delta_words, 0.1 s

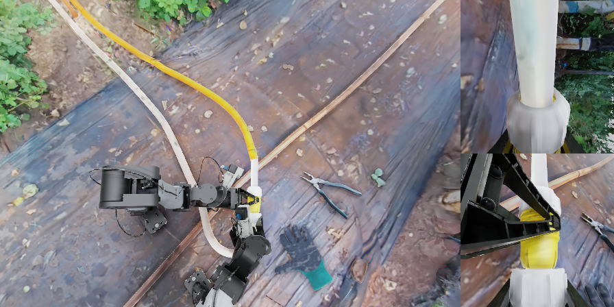R 76 911 49, 28 62 73, 92 -38 -3, 47. L 75 907 111, 97 24 -1, 24 -97 -6, 42. Camera 1002, 0 96 29, 100 0 0

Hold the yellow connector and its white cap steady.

R left 3 down 3 near 7 tipaway 0 close 13 L right 0 close 14
